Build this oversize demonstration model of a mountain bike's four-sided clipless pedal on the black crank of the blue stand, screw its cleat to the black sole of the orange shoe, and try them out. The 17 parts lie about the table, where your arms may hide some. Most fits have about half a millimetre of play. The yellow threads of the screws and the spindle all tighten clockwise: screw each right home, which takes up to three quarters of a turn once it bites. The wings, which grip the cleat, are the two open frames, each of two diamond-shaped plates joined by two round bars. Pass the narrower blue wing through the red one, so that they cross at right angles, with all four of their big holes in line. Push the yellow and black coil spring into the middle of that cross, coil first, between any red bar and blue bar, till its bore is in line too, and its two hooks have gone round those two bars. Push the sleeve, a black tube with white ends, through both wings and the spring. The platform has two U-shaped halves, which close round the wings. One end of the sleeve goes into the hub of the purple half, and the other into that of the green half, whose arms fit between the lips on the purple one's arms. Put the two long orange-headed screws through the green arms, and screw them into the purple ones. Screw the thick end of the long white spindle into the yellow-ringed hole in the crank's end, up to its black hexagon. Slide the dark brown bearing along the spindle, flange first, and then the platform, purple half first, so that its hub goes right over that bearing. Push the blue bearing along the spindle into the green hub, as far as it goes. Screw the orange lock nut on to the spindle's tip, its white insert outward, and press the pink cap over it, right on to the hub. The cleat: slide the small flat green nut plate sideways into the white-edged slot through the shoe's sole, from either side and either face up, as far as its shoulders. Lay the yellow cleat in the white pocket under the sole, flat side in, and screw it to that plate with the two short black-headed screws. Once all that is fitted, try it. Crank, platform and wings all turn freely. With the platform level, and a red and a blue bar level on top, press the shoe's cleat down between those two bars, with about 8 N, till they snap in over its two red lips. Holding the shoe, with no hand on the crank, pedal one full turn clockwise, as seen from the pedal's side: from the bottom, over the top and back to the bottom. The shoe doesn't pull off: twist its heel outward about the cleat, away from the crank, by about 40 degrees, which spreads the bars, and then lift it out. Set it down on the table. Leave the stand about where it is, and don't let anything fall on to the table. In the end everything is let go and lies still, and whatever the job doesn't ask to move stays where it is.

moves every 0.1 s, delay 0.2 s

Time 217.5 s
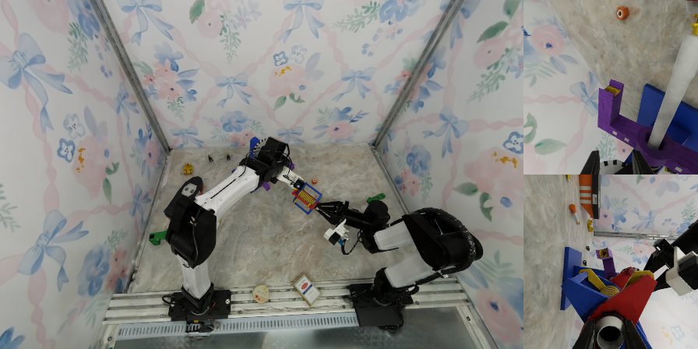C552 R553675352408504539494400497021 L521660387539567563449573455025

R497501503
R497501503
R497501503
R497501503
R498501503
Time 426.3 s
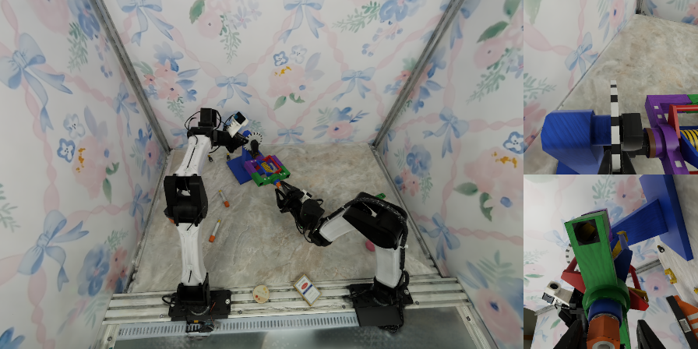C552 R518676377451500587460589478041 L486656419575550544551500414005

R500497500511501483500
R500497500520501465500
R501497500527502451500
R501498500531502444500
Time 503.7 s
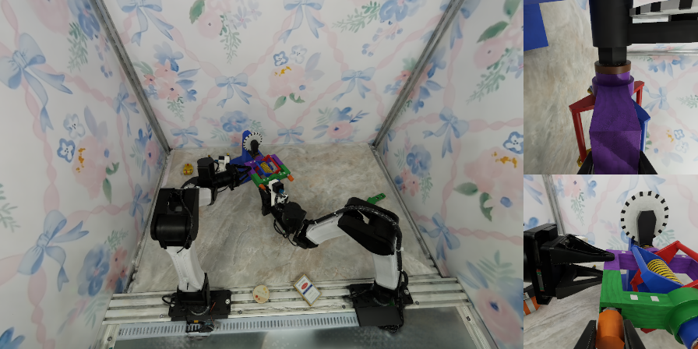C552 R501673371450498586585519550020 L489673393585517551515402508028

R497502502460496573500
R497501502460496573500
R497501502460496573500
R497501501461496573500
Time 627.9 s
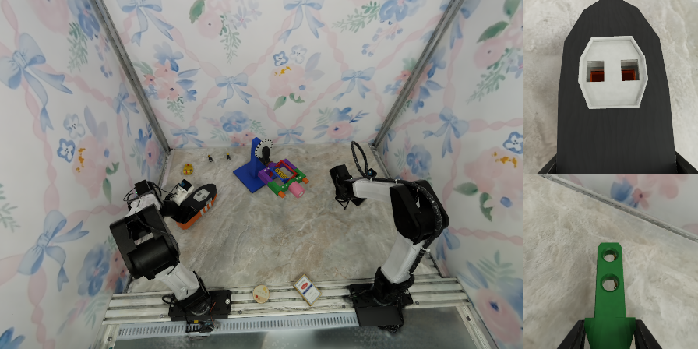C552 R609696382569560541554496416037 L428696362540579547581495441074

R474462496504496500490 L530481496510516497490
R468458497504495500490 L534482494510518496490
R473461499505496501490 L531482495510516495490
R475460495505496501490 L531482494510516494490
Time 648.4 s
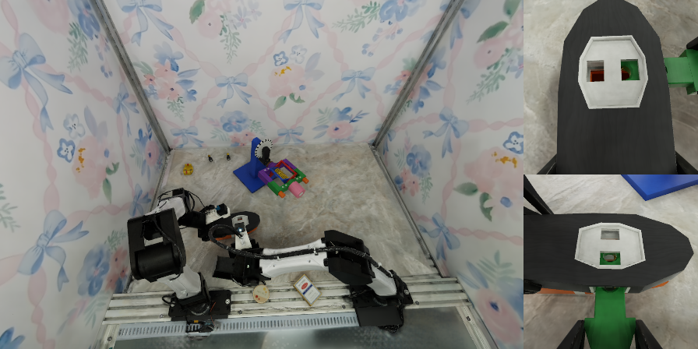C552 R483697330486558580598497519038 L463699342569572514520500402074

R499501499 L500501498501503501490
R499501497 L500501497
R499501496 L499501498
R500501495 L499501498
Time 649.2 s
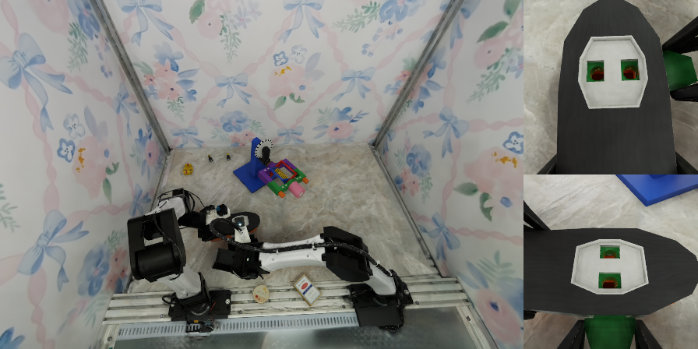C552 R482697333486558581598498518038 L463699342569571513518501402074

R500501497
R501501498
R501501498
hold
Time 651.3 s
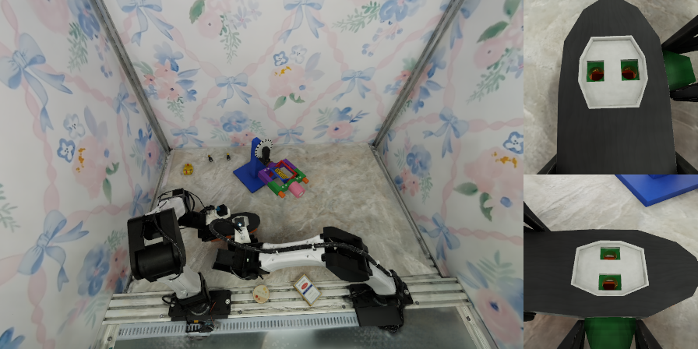C552 R482697333486557581598498518038 L463699342569571513518500402074

hold
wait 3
R499501501499500502519 L499501500501501501520
R499501501500500501519 L499501500501501501520
R501502498499500500512 L499500499501501501518
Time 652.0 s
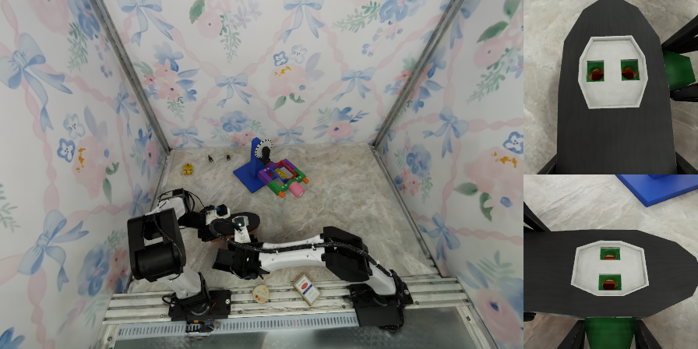C552 R482696334486557581598499518041 L463699342569571513518500402074

R502503492499499497500 L504492504502500497500
R502504491499498497500 L506489505503499495500
R502503491499498497500 L507489505502499494500
R502504492499499497500 L507489505502499494500
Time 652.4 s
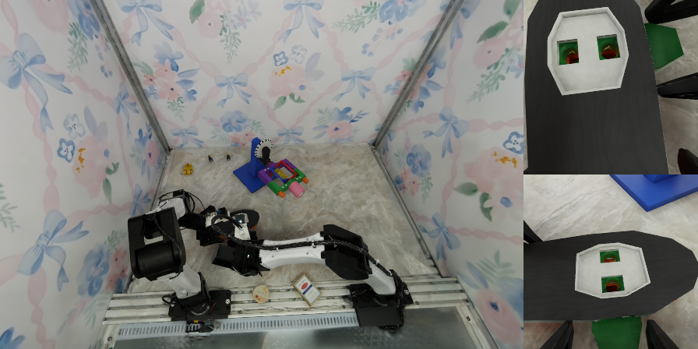C552 R481696336485556581599502517055 L461702340564576510516499401093

R504499488499499497500 L502484505502499494500
R504495482 L497479505503499495500
R503489476500498499500 L489472507504499496500
R503482472 L483468509505499498500
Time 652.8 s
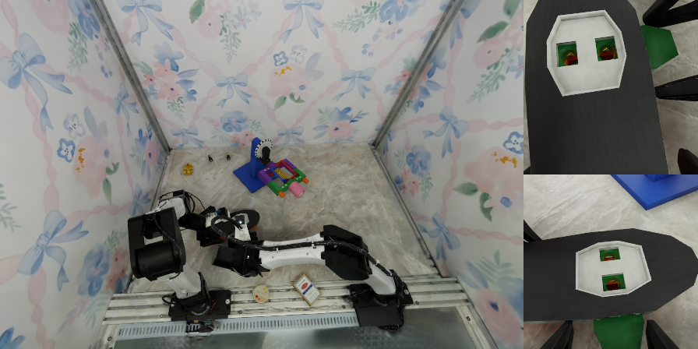C552 R482696335486557581599500517055 L462701339566575508516497401093

R504477472504495502500 L477463516504496501466
R507476473507492503500 L475461521503495503466
R507479477508491504500 L475464521502494504482
R504480481509489505500 L475468525499492506500
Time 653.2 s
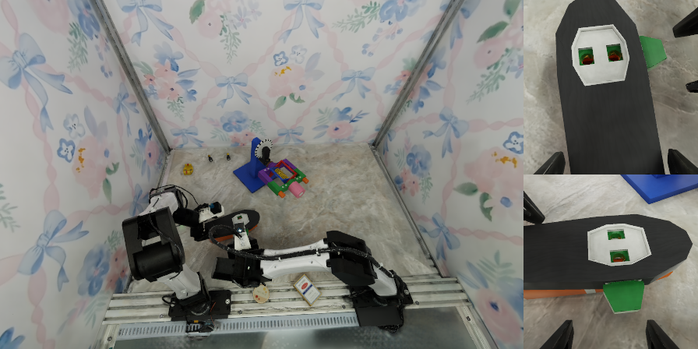C552 R483694326483557581598498522055 L457693341567574509519495402069

R501481484510489507500 L474474527496489507500
R502481485511488507500 L474477531494487508500
R505479484513488508500 L474478533493484508500
R509476483514487509500 L474477534493482509500
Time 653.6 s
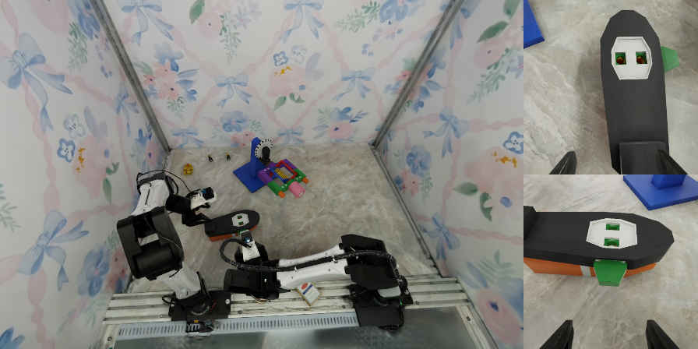C552 R488692320474550582595498532055 L450682348563577513525496403060

R509475485513489509500 L476480531494483509500
R514472486513489511500 L477480530495482509500
R519471486514490512500 L477480530495482508500
R523473486513491511500 L478481530496482508500
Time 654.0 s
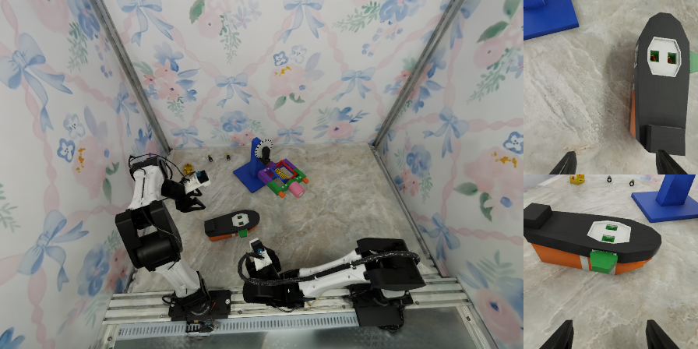C552 R495689316462540583590496543055 L444674357555582516539492408060

R510475490509494510500 L477479533497480508500
R497478495505496509500 L476478534497478509500
R492483498503498507500 L480483529498482507500
R494489498501498505500 L479488532499480507500
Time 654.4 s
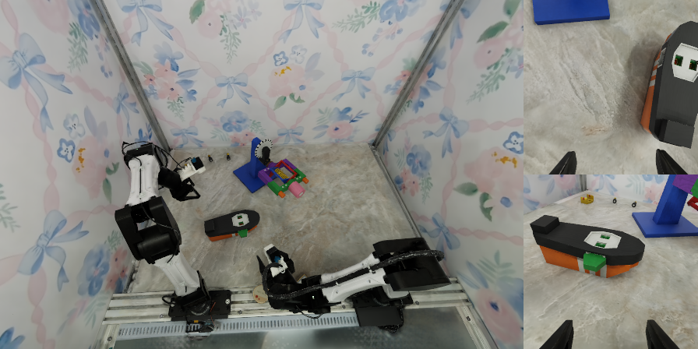C552 R503685313453529583586496550055 L438667365547586520554490417060

R496493498501499503500 L477493534499477507500
R497495498 L473502542500475508500
R498496498 L471509548502474508500
R498498498 L475510541504479507500
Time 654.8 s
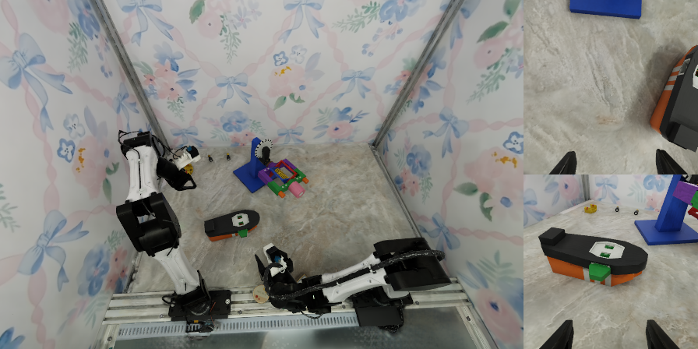C552 R502683313451525584586498551055 L433664372539589523569488428060

R499499498 L474514544506479507500
L473515548508479508500
L474514547509481508500
L473519549509480507500
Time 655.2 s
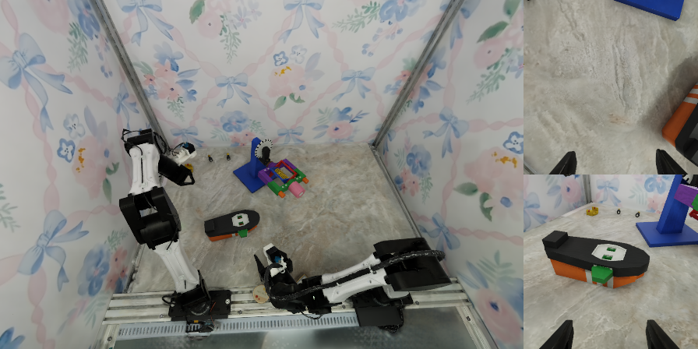C552 R501682312450524583586499551055 L428669378531592525582488444060

L472520551510478507500
L475517547510480507500
L474520548511479506500
L474521549512478506500
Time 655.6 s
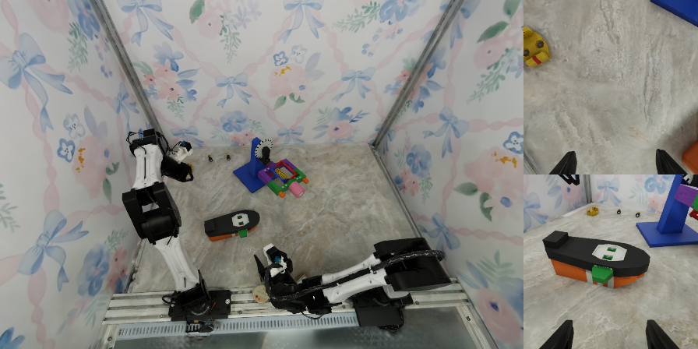C552 R501682312450524583586499551055 L423676387522593530591492459060

L476515544512481505500
L476515544512480505500
L477512543513481505500
L477511542513482505500
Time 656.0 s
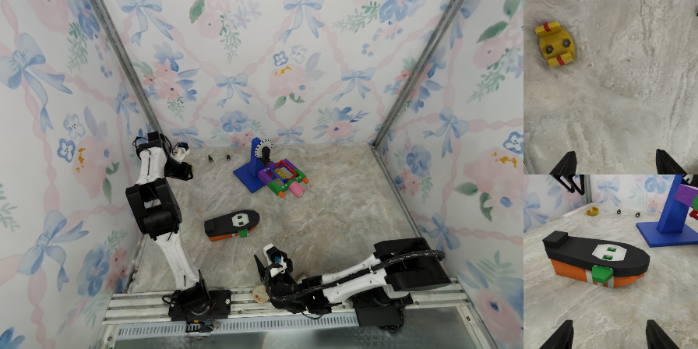C552 R501682312450524583586499551055 L418684394514593534597494475060

L480508536512485505500
L482505534511487504500
L483503532511488504500
L484502531511489504500
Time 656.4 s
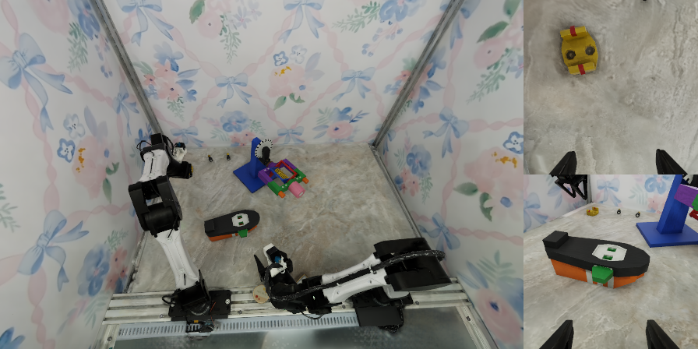C552 R501682312450524583586499551055 L415689400508592538599496489060

L485501530511490504500
L485500529511491504500
L486500528511491504500
L486501527511491504500
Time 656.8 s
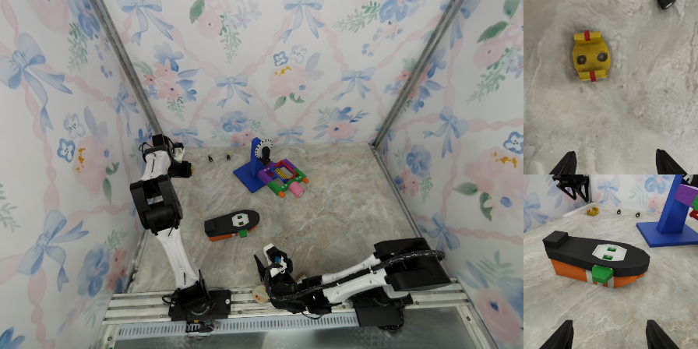C552 R501682312450524583586499551055 L413692403504591541600497497060

L487501526510492504500
L488499524510493504500
L489498522509495505500
L489496520509496505500
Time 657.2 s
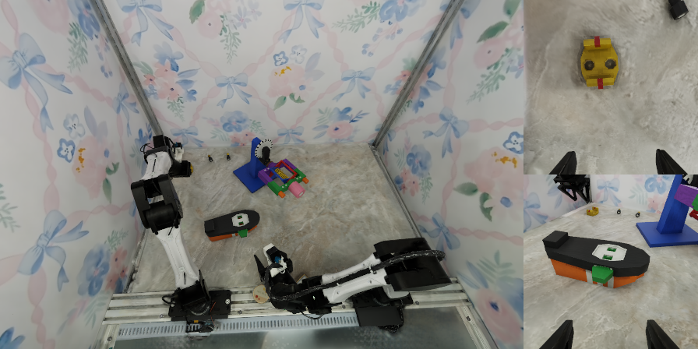C552 R501682312450524583586499551055 L412693405502590543600497502060

L490495520508497505500
L490495519508497504500
L491495519508497504500
L492494518508498504500
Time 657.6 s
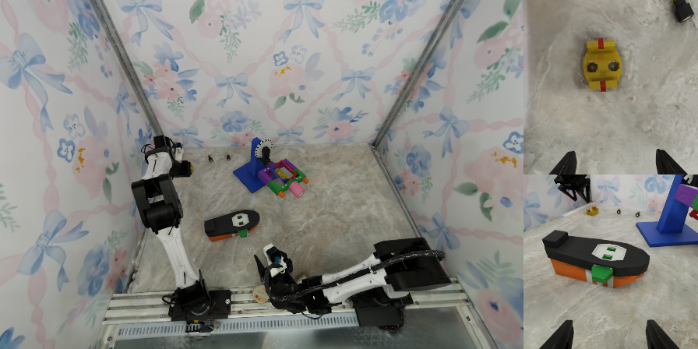C552 R501682312450525583586499551055 L411694406500590543600498504060

L493492516508498503500
L495492513506499502500
L497494508504500501500
L498496505
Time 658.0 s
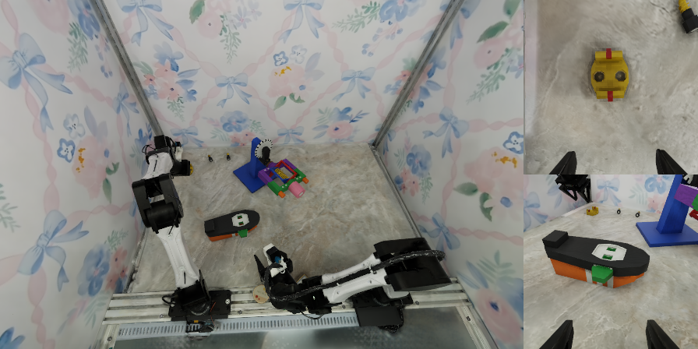C552 R501682312450525583586499551055 L410694409497588547600500506060

L499497503
L499497502
L499498500
hold
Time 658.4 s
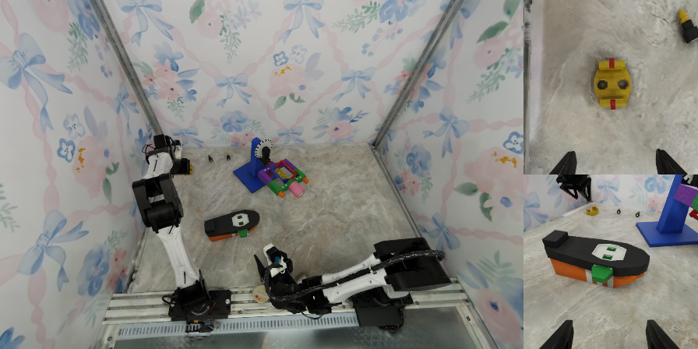C552 R501682312450525583586499551055 L409693410497587549600501506060

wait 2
L500511507
L500521513
L500522512
L501524512
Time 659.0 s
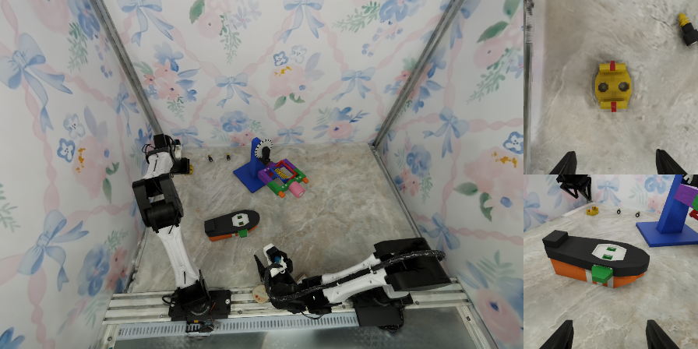C552 R501682312450525583586499551055 L409694411496587549600501506060

L501518513
L501514515503500500500
L501509511
L501509508
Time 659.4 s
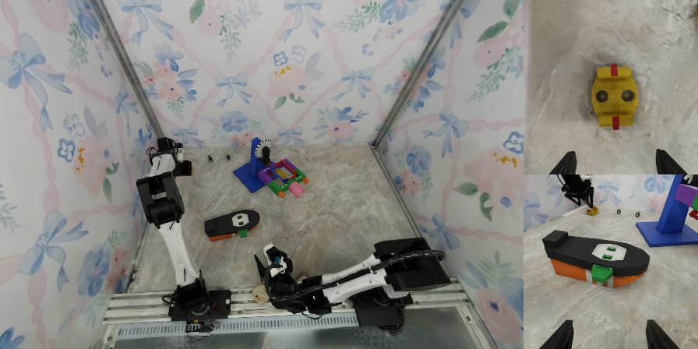C552 R501682312450525583586499551055 L408702415497588548600500506060

L502509508
L502510508
L502509507
L502507506
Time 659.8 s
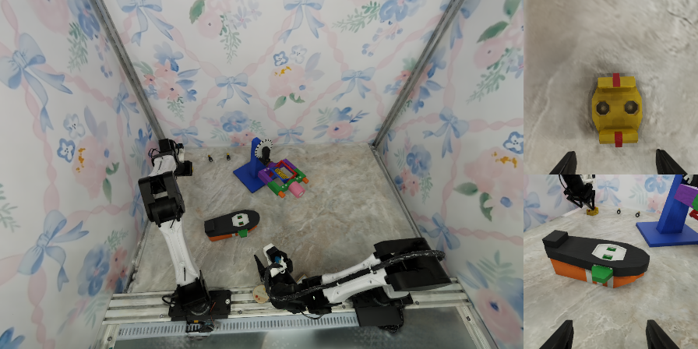C552 R501682312450525583586499551055 L408705417497587549600501506060

L502506506
L502506507
L502507506
L502505505
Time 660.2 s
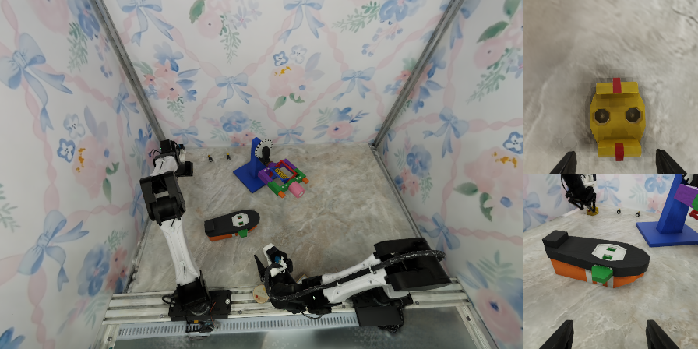C552 R501682312450525583586499551055 L408707419497587549600500506060

L502503503
L502501502
L502501501
L502501501
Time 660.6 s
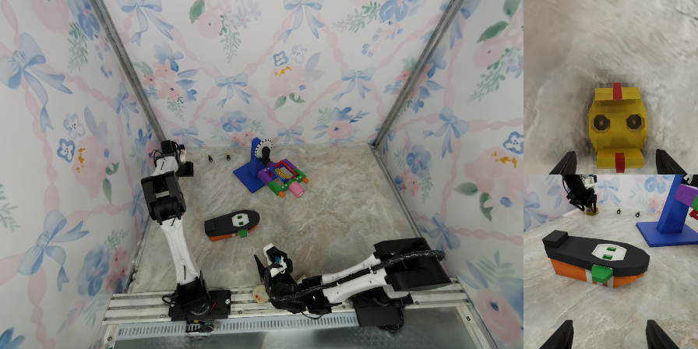C552 R501682312450525583586499551055 L408709420497587550600500505060

L503501501
L502501500
hold
hold
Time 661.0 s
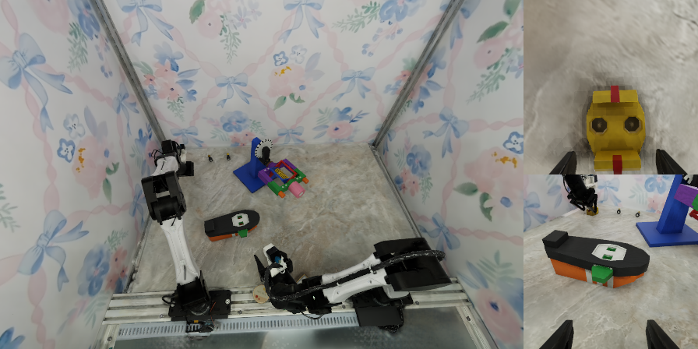C552 R501682312450525583586499551055 L408709420497586550600500506060

L499502499
L500502499
L500502499
L499502499
L498503497
L497505496
L497504496
L498504496
L499502497
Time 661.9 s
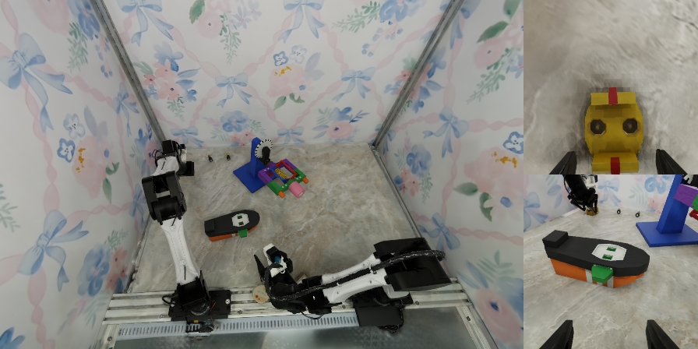C552 R501682312450525583586499551055 L408709420497586550600500506060

L499502497
L499502497
L499501497
L499500498
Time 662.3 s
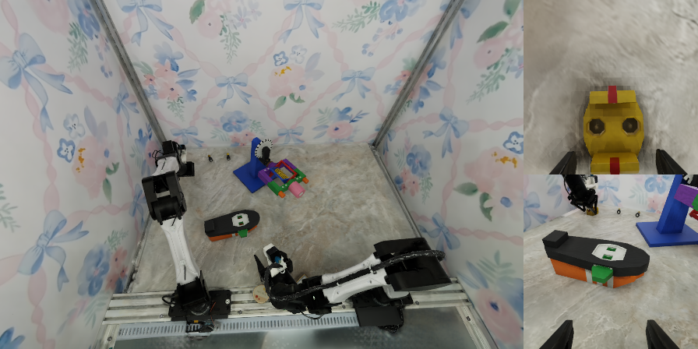C552 R501682312450525583586499551055 L409709420497586550600500506060

L498499499
L498498499
L499498499
L499498499
L498498500
L498496501
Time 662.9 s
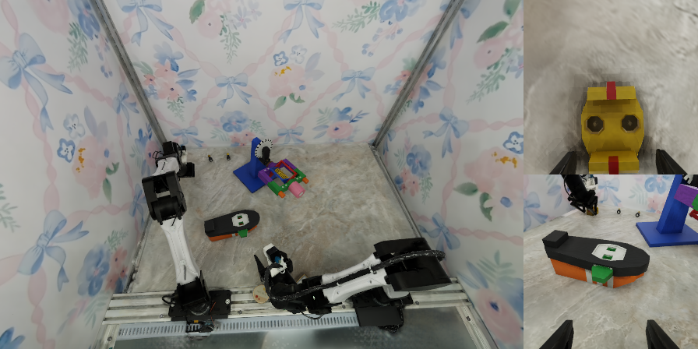C552 R501682312450525583586499551055 L409710419497587549600500506060

L498496501
L499496501501500500460
L500496501501500500460
L501496501501500500460
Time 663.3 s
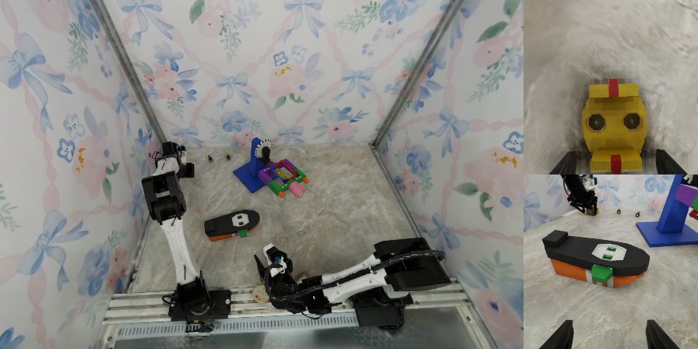C552 R501682312450525583586499551055 L408711419497587549600500506050

L501498500500500500470
L501498500500500500470
L500498500500500500470
L500497500
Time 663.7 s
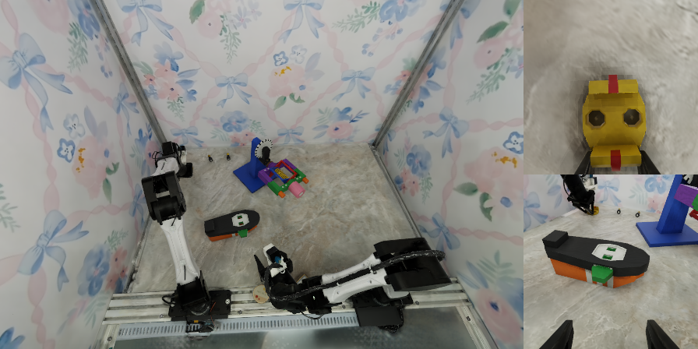C552 R501682312450525583586499551055 L408710419497587550600500506031

L500498500
L501498500
L500498500
L500498500
L500498500
L500498500
L500498500
L500498500
L500498500
hold
L500498501
hold
L500498501
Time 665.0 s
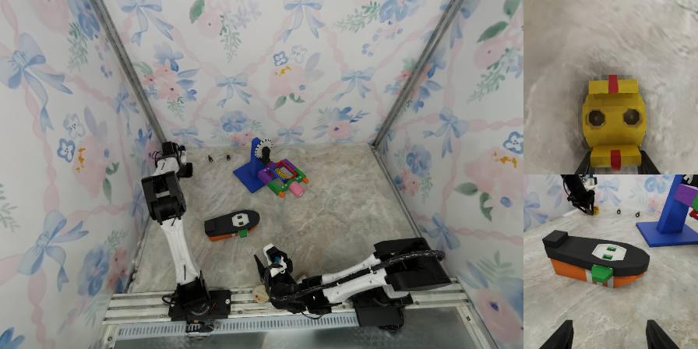C552 R501682312450525583586499551055 L408710419497587549600500506031

L500498502
L500498502
L508480499500503501490
L515461496500506501490
L526455489499512501490
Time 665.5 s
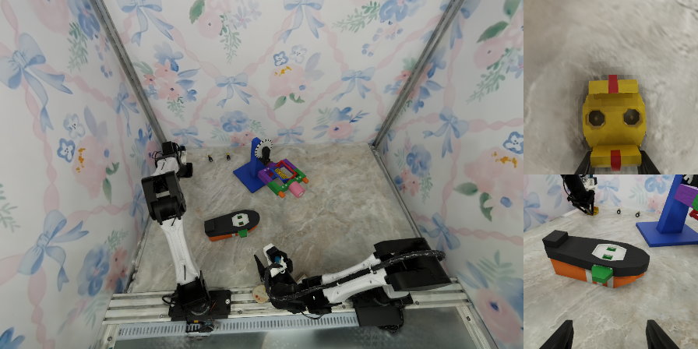C552 R501682312450525583586499551055 L408710419498587549600500506031

L533454486500516502490
L537465485500517501490
L541481479498519500490
L542495473495521500490
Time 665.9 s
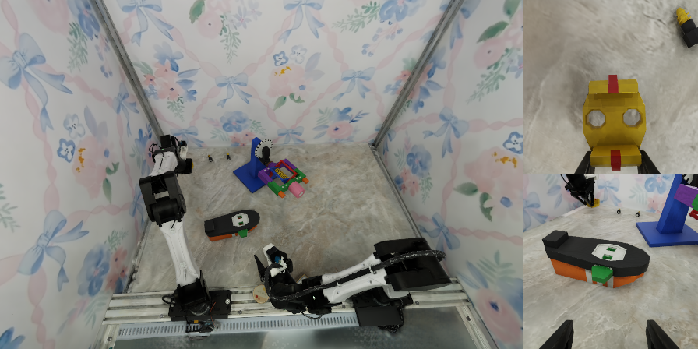C552 R501682312450525583586499551055 L413698416499588548600502498031

L536502474494519500490
L537498474496520500490
L538494473498520499490
L535493474498519499490
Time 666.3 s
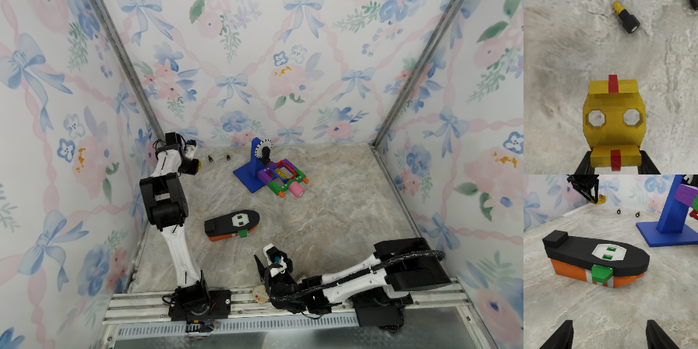C552 R501682312450525583586499551055 L423693410507589544598503480031

L537491473499520499490
L537493472499521499490
L535497471498519498490
L536497469498520498490
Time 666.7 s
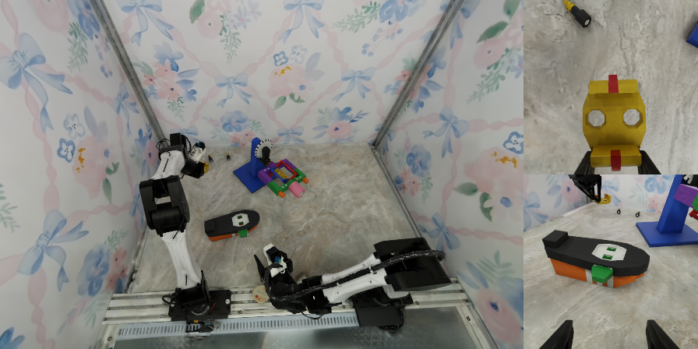C552 R501682312450525583586499551055 L432690402513590541593503464032

L536497467498520498490
L533498468498519498490
L534497467498520498490
L534498465499521497490
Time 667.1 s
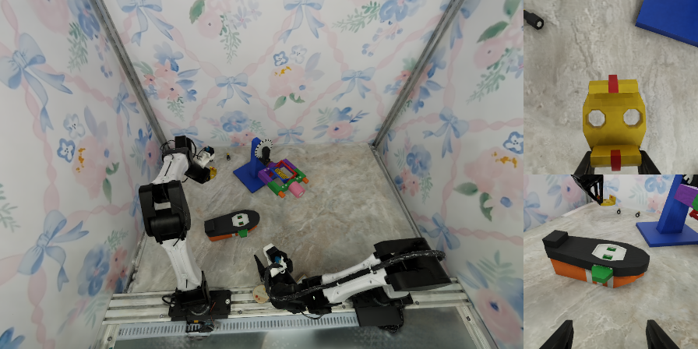C552 R501682312450525583586499551055 L441687393520591537585503448032

L532500465498519497490
L532501462498520496490
L532500461498521496490
L530502463498519496490
